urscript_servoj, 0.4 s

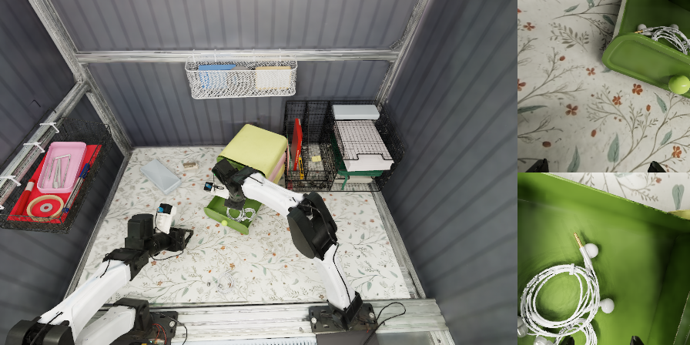R joints 41 125 107 -50 10 -34, 392 26 92, 37 12 -92, 90 -27 33, 36. L joints -8 57 22 -9 19 -6, 267 209 81, 62 -43 -66, -29 -90 32, 61. Camera -115 -48 877, 63 -2 -78, -3 -100 0
servoj([0.7188, 2.1792, 1.8690, -0.8799, 0.1757, -0.5946]) # right
rq_move(154) # right
servoj([-0.1432, 1.0017, 0.3814, -0.1598, 0.3321, -0.1016]) # left
rq_move(83) # left

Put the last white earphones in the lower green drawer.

servoj([0.7741, 1.9537, 1.6652, -0.9113, -0.0184, -0.7193]) # right
rq_move(74) # right
servoj([-0.1413, 1.0015, 0.3818, -0.1656, 0.3269, -0.1050]) # left
